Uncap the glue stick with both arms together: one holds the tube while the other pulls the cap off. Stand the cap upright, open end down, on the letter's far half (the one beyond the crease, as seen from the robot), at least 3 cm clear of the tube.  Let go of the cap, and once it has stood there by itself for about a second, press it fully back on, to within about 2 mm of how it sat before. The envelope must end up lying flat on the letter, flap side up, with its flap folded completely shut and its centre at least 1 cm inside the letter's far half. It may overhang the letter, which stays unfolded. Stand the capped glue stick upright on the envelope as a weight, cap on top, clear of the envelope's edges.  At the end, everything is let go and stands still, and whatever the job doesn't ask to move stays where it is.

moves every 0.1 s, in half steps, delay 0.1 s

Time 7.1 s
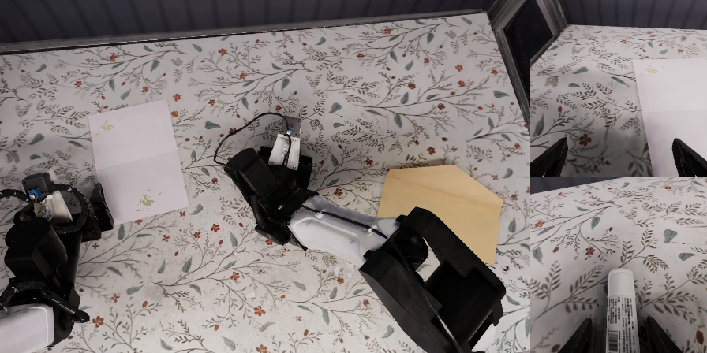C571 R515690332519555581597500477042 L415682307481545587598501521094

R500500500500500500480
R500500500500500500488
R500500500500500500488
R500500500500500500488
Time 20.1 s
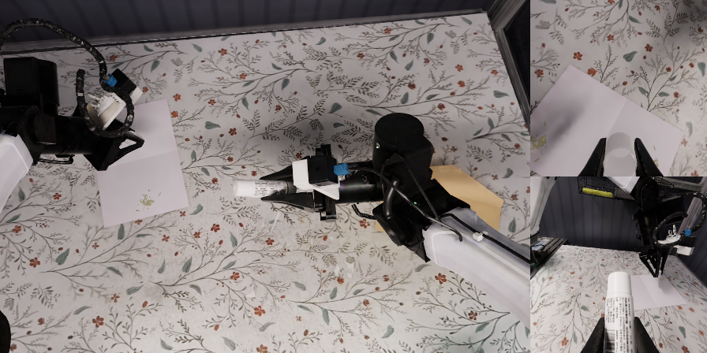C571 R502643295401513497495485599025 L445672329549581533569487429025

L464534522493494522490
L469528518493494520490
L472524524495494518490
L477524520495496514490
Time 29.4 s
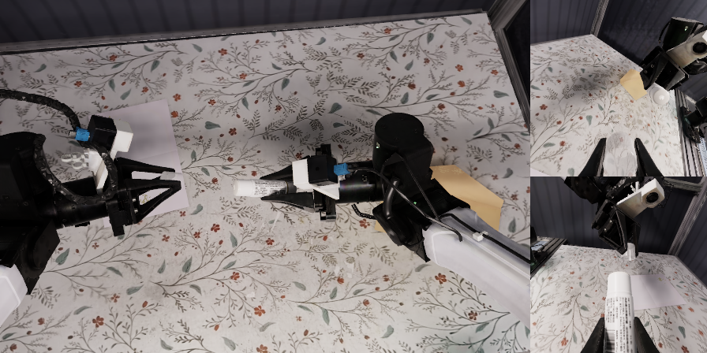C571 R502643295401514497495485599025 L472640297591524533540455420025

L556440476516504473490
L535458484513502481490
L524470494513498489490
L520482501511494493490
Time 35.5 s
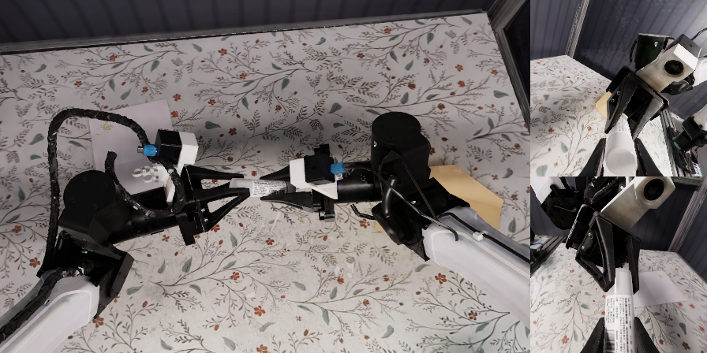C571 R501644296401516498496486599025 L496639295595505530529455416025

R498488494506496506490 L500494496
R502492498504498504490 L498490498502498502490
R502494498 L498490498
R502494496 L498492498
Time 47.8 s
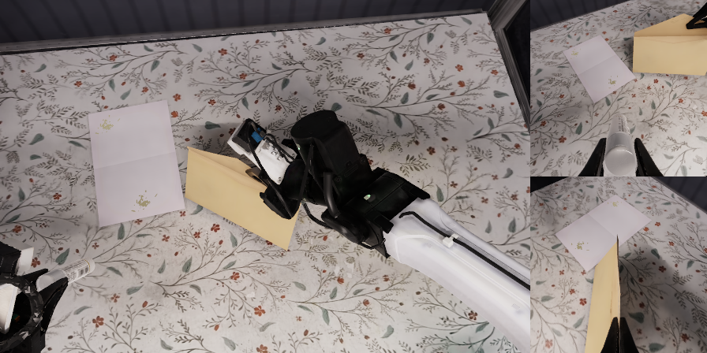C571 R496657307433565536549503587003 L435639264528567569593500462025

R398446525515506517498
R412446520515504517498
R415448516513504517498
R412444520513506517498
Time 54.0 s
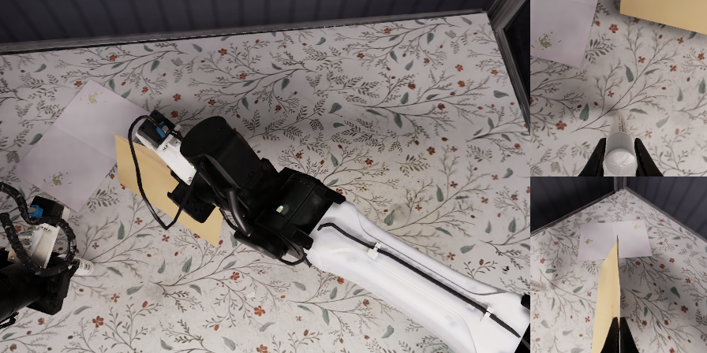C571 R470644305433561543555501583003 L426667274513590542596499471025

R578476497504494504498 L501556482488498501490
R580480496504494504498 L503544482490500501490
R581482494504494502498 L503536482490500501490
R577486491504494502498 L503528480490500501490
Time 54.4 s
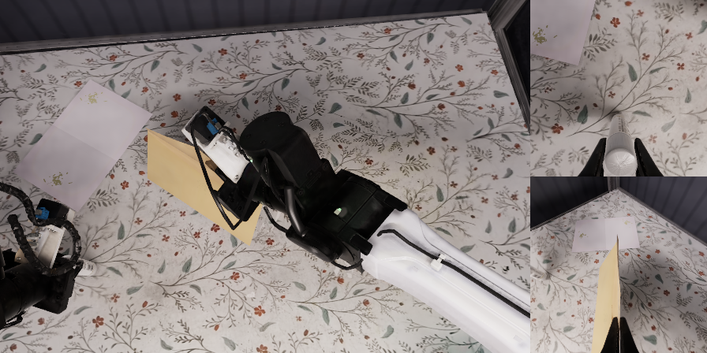C571 R485641305433559544556501583003 L425671274513590542596500471025

R551488491504494502498 L503526480490500501490
R541492493502494502498 L504526478488500501490
R535498492500492500498 L504528476488500501490
R538500495500494500498 L504524478488500501490
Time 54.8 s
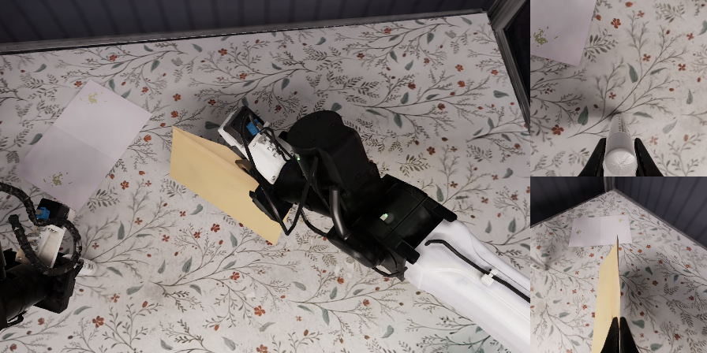C571 R494639304432558545555500583003 L425672274513590542596500471025

R534498494 L503518482490500499490
R529498492 L501508488494500500490
R523502492 L501506492
R521504491 L501506492
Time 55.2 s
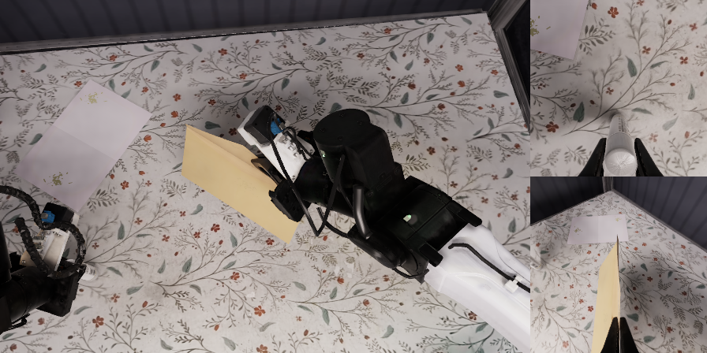C571 R500638304431557546555500583003 L426674273512591539596500471025

R521506491496496498498 L501506492
R521506491496496498498 L501506492
R521506491496496498498 L501506492
R517510491496496496498 L501506492
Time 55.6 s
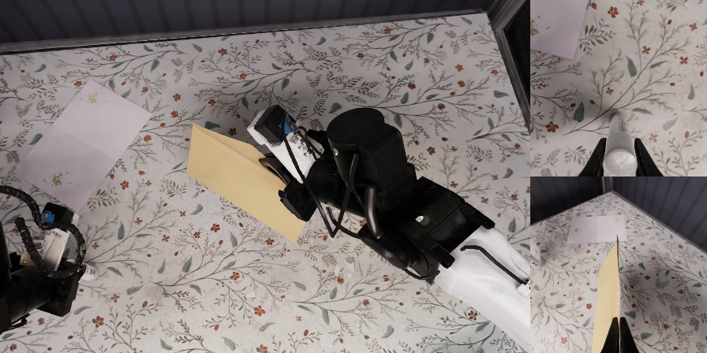C571 R502638304431556546555500584003 L426674273512591539596500471025

R511512491494496496498 L501506492
R507512490494496496498 L501504492
R505512490494496498498 L501504492
R505510492496496498498 L501504492
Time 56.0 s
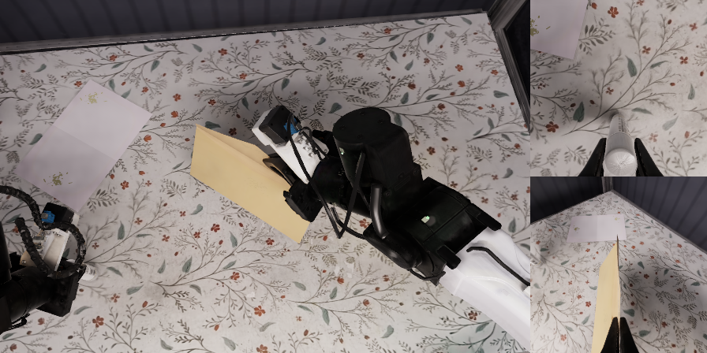C571 R503638304431556545555499584003 L426674273512591539596500471025

R505510492 L501504492
R504508494 L501504492
R504506496 L502504494
R502504496 L502504494
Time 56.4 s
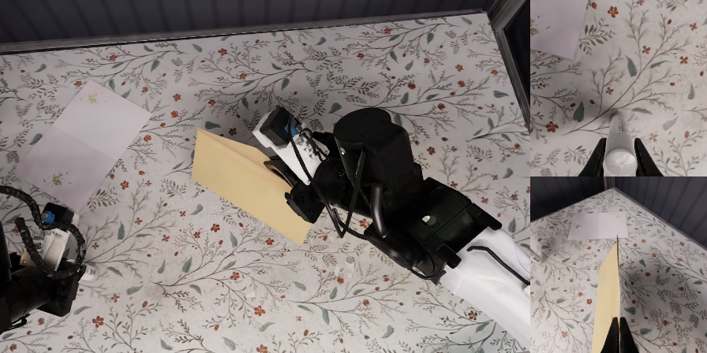C571 R504639303431557544554500584003 L426674273512591539596500471025

L500504496
L500502496
L500504496
L502504496
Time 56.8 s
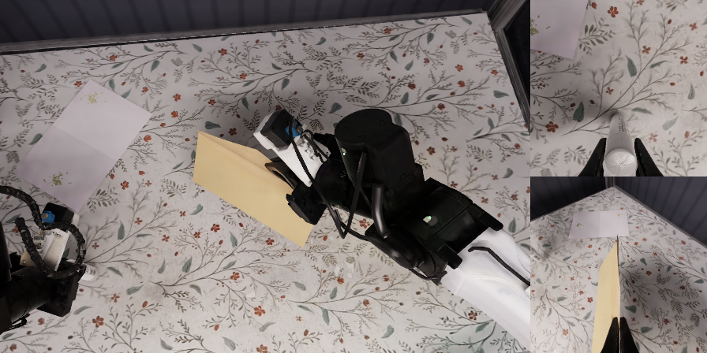C571 R504639303431558543553500585003 L426674273512591539596500471025

L500502496
L500502496
L500502496
L500502496
L500502496
L500502496
L502502496498500500536
L502502496498500500536
L500498504502498500524
L494476534516500503500
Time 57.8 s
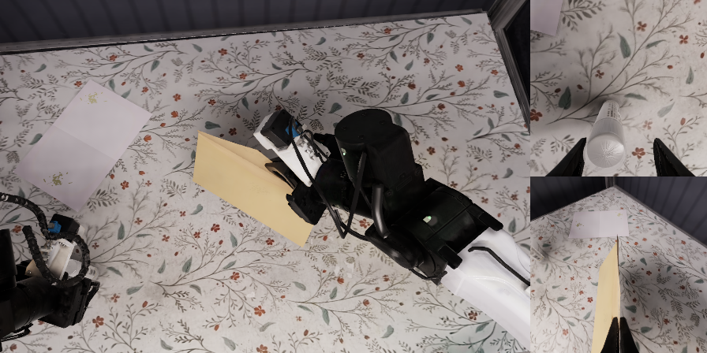C571 R504639303431558543553500585003 L427678267514594530596495471059

L493472542520500503500
L493474540520500503500
L494444536518500503500
L494414530514500503500
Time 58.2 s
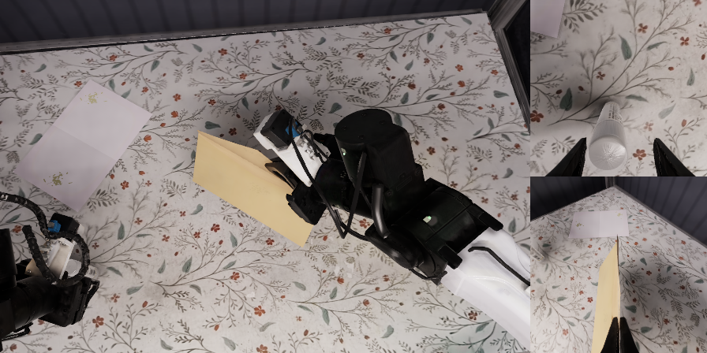C571 R504639303431558543553500585003 L426677268513594533596496471059

L491408537506504504500
L489426539498508504500
L485480545486514505500
L482522551478520506500
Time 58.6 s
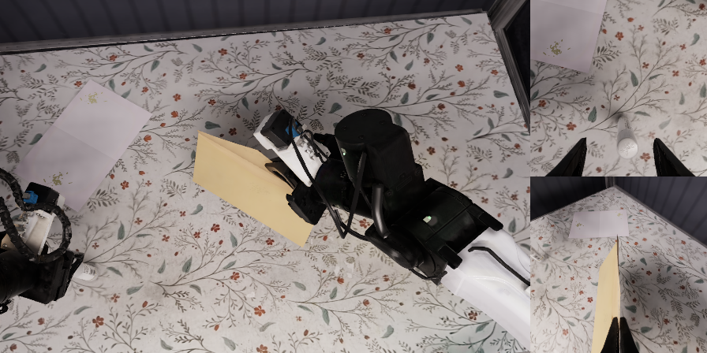C571 R504639303431558543553500585003 L424662278512591540595501470059

L480538551479522507500
L478536559483524509500
L475528566487524509500
L473524570489524509500
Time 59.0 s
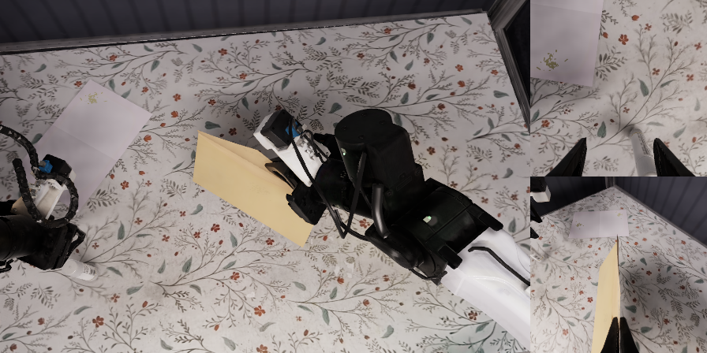C571 R504639303431558543553500585003 L422668288513595528592499461059

L473528568487524509500
L474532564485524509500
L474532558485522509500
L474534558483522509505
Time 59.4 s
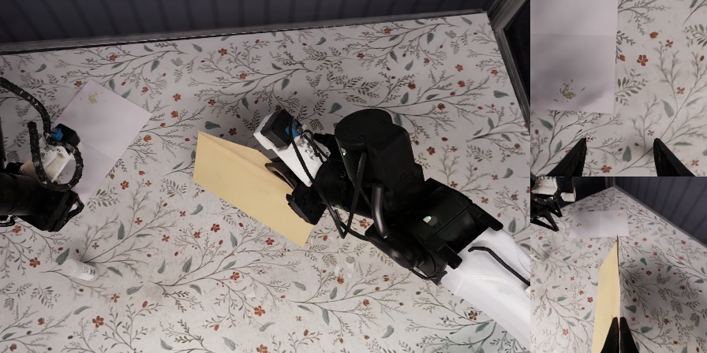C571 R504639303431558543553500585003 L418672302511597523587502451059

L474536554483524507505
L476534551483522507500
L484528525484518505500
L487528511484514505500
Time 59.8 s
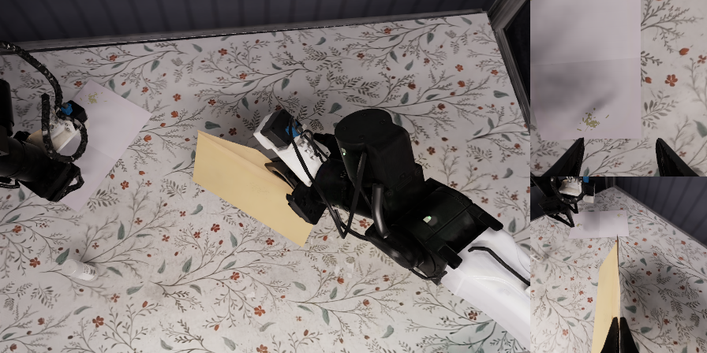C571 R504639303431558543553500585003 L414677314509598518582503443063

L489528507484514503500
L489530511486512503500
L491532507486512501500
L494528500486510501500
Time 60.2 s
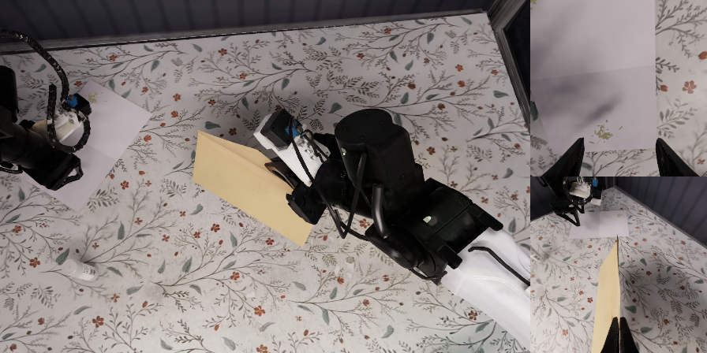C571 R504639303431558543553500585003 L412680319508599515579503439063

L496522498488508501500
L496518498488508501500
L496520498488508501500
L496522498488508501500
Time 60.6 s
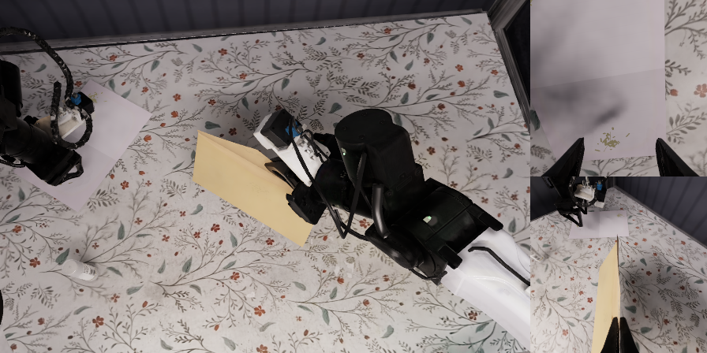C571 R504639303431558543553500585003 L411682321507599512577502437063

L496522494488506501500
L499518488488504499500
L499514486490504499500
L501512484492504499500
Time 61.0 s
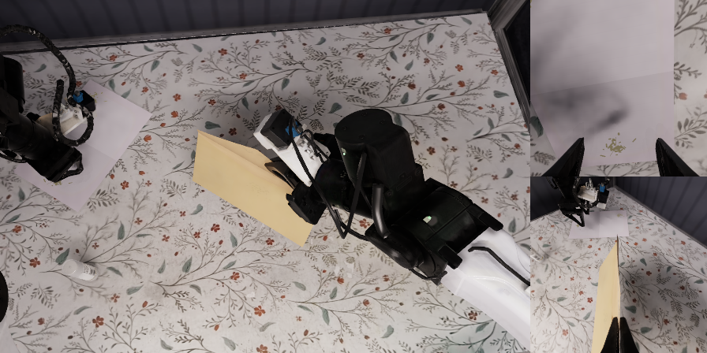C571 R504639303431558543553500585003 L411684323506599511576502435064

L501512486492504499500
L501512486492502499500
L501512486492502497500
L501512486492502497500
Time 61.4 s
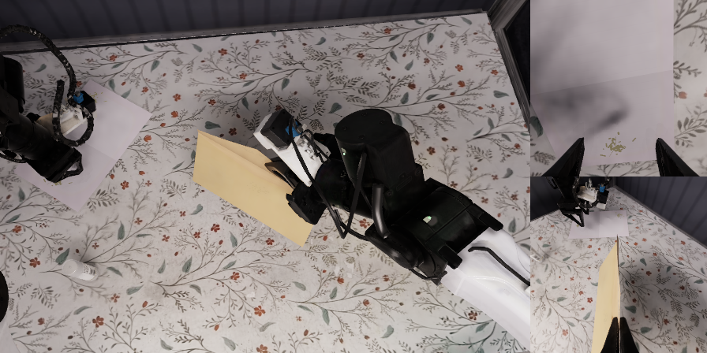C571 R504639303431558543553500585003 L410684323506599510576502435064

L501510488494502498500
L503506492
L502502496
hold
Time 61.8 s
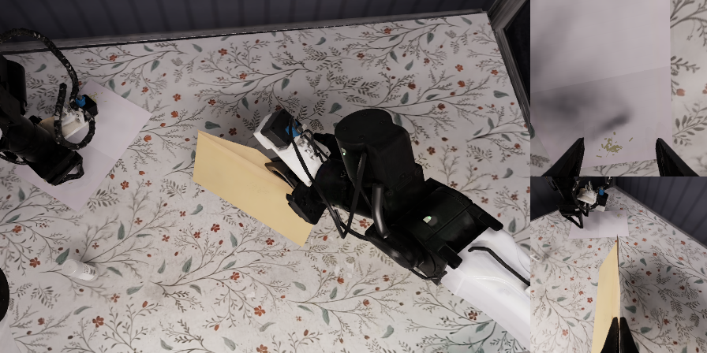C571 R504639303431558543553500585003 L411685321507599508575500434064

hold
R510500503 L502520500
R520500503 L502540500
R530500504 L502548498
R534498502 L502550500
R532496498 L500538506
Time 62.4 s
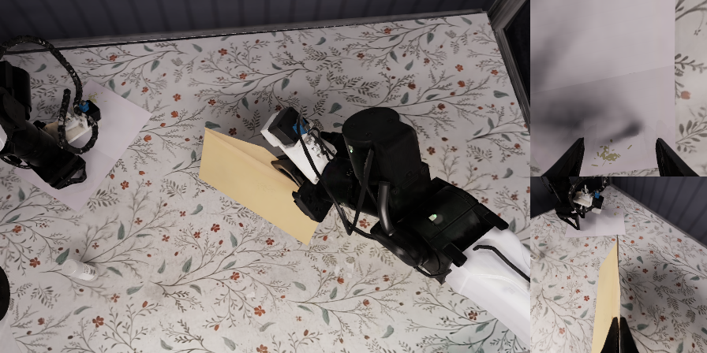C571 R507639304432558545555500584003 L411689320507600506575499434064

R530498494 L499528508
R519502491 L514518499502490500500
R509504489496494498498 L529516490502482500500
R503506488496494498498 L539516483502472500500
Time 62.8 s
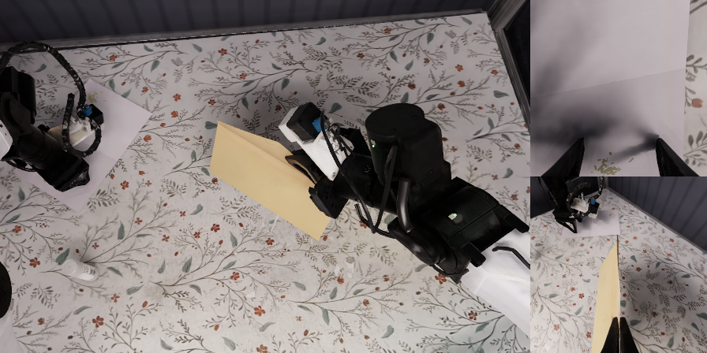C571 R511638305431556546555499583003 L411692321507600506575499434064

R503506490494496498498 L550514475500468498500
R501504490496496500498 L564514474498466496500
R501504490496496500498 L576516471496468494500
R501502492 L582518472494468494500
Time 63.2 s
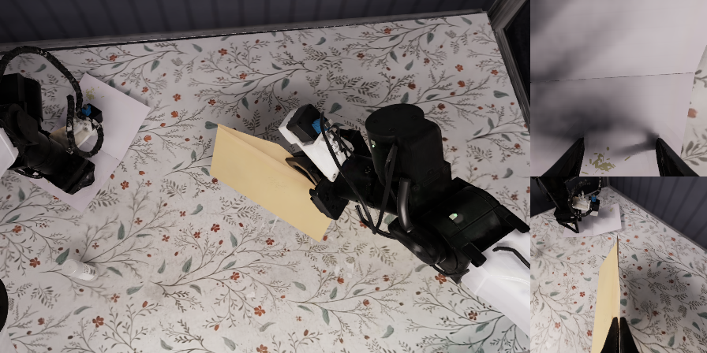C571 R511639305431557545554500584003 L413692319503599511584504446064

R502502494 L580518471495466492500
L580518471495466492500
L578518471493464491500
L580518473493466491500
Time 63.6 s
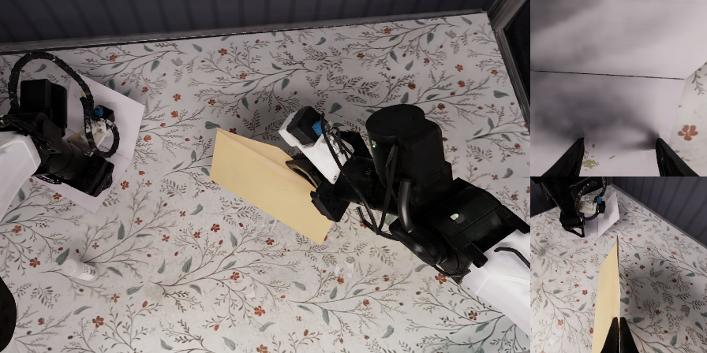C571 R511639304431558543553500585003 L422692317501599512591504459064

L578516475495466492500
L576514477494464494500
R500500500 L500500500500500500500
L500500500500500500500
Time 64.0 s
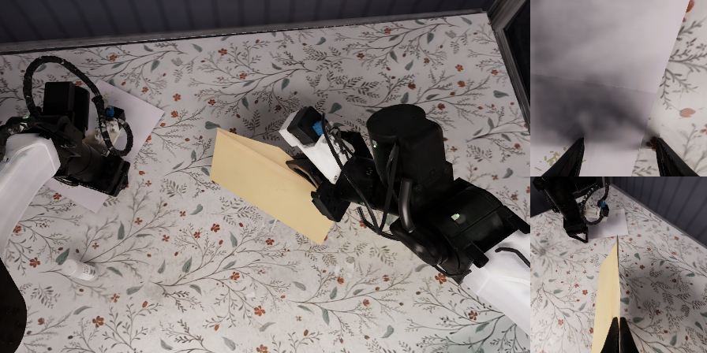C571 R511639304431558543553500585003 L428692317501599511595503469064

L494502500500506500500
hold
hold
hold
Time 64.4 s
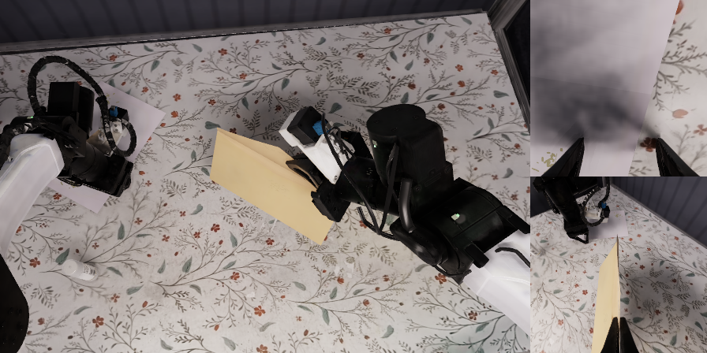C571 R511639304431557543553500585003 L429692316501599511594503467064

L486482503496506498500
L474462506492510495500
L445464514488512495511
L427474519488512495511
L446492504488512497506
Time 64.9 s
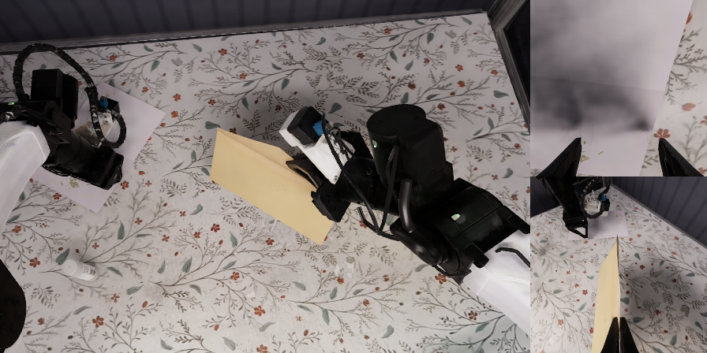C571 R511639304431558543553500585003 L423688320503600509593501464071

L446504498484514495508
L444502500484516495508
L459496507490514495505
L449496507490512495508
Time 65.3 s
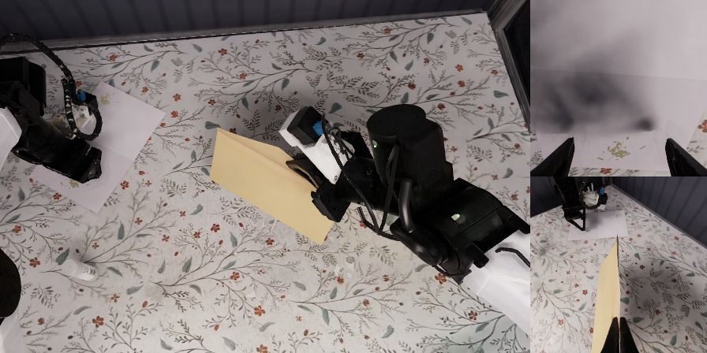C571 R511639304431558543553500585003 L413689322504600504591497460081

L440496504486514495508
L455494507490512495500
L466508498490510495500
L481516483488508493500
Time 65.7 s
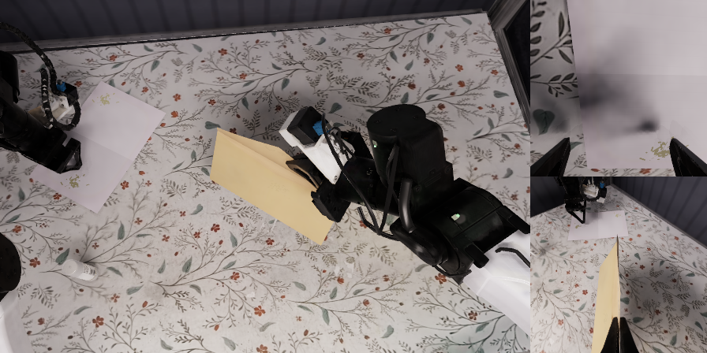C571 R511639304431558543553500585003 L403690326505600501590496456089

L493516491492506495500
L500514496496504496500
L508508497
L510506497
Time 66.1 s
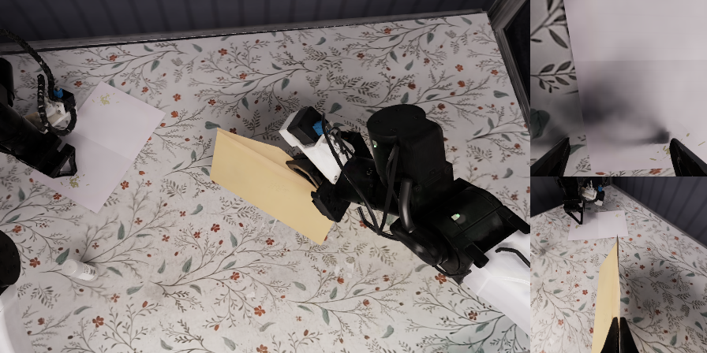C571 R511639304431558543553500585003 L401692325506600497588493454089

L517506491
L525506488
L527506480498494496500
L530506474496488496500
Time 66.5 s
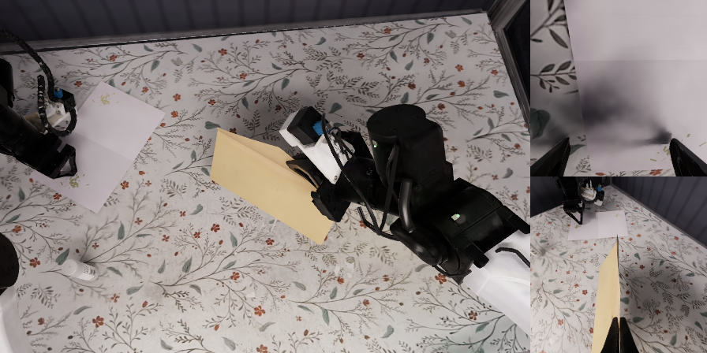C571 R512639304431558543553500585003 L401692325506600499589494454089

L536506468494484496500
L543504463492482495500
L545504459490480493500
L545504459491478491500
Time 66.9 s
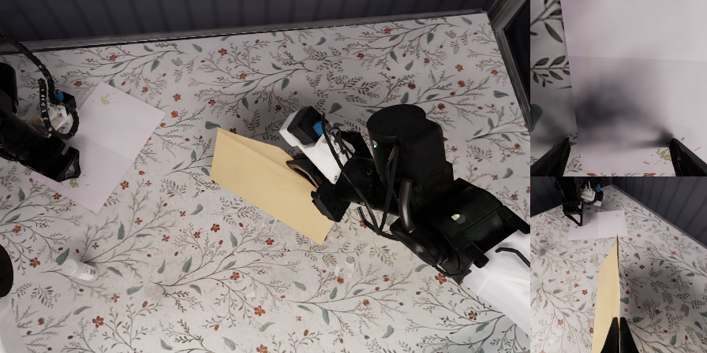C571 R512639304431558543553500585003 L402692323505600502591496458089

L545504459491478491500
L545504459491478491500
L547504457491478491500
L549504457491478491500
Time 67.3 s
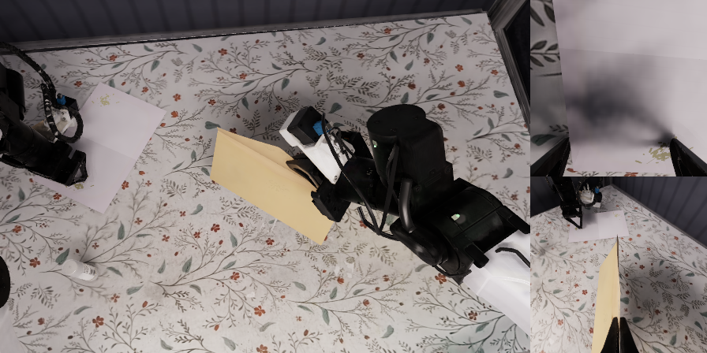C571 R512639304431558543553500585003 L406692321505600503594497466089

L549504457491478491500
L549504459491478491500
L551504461491476491500
L551504461491476489500
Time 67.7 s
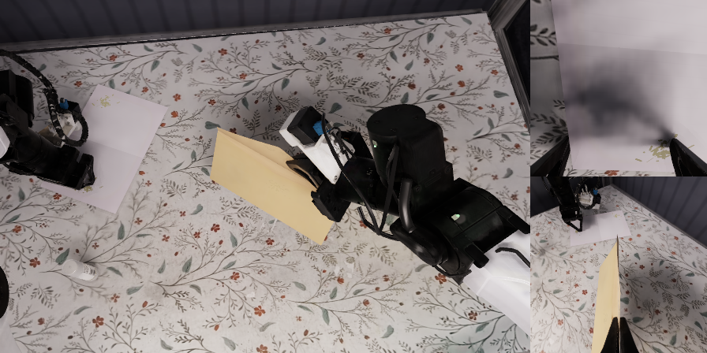C571 R512639304431558543553500585003 L409692318504600503597497475089

L549504461491478489500
L547502463491480489500
L545504465489482489500
L545504465491484491500
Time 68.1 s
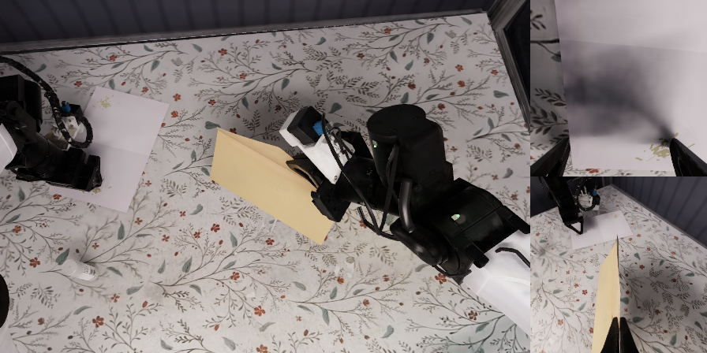C571 R512639304431558543553500585003 L412692316504600504598496482089

L545504465491484491500
L547504463491486491500
L540504467489488489500
L534504470491492489500
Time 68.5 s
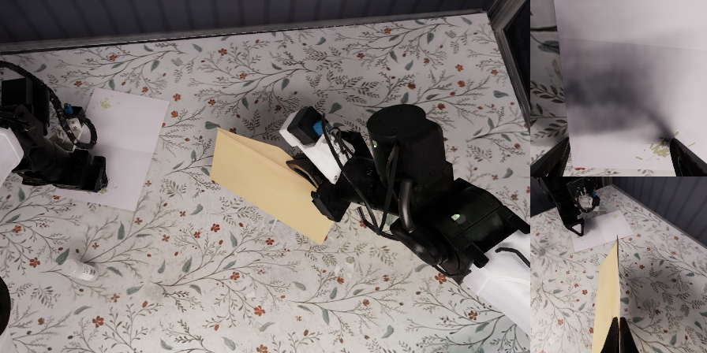C571 R512639304431558543553500585003 L415692315504600504599496489089

L528504472491494489500
L528504470491496491500
L528504470491496491500
L528504470491496491500
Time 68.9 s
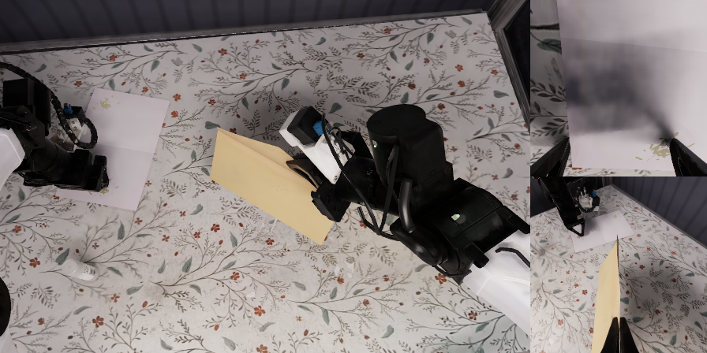C571 R512639304431558543553500585003 L416692315504600505600496491089

L526504474491498491500
L517504479490498493500
L513504481490500493500
L513504481492500495500
